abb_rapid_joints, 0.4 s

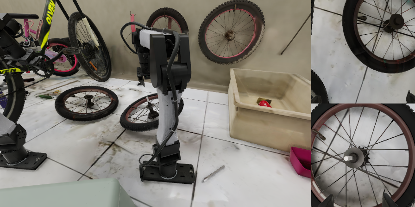R joints 24 90 94 -74 12 10, 328 -204 248, 41 -5 -91, 18 -98 13, 51. L joints 13 76 100 -84 5 11, 274 356 327, 50 2 -87, 1 -100 -2, 92. Camera -331 -301 494, 87 9 -48, 10 -100 -1
T_ROB_R: MoveAbsJ [23.6,89.6,94.2,-73.8,12.2,9.8], vmax, fine, tool0;
T_ROB_R: g_MoveTo 51.4;
T_ROB_L: MoveAbsJ [12.7,76.3,99.9,-84.2,5.4,11.0], vmax, fine, tool0;
T_ROB_L: g_MoveTo 91.8;

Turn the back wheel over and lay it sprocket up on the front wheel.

T_ROB_R: MoveAbsJ [26.8,91.4,92.8,-73.0,13.7,13.3], vmax, fine, tool0;
T_ROB_R: g_MoveTo 50.5;
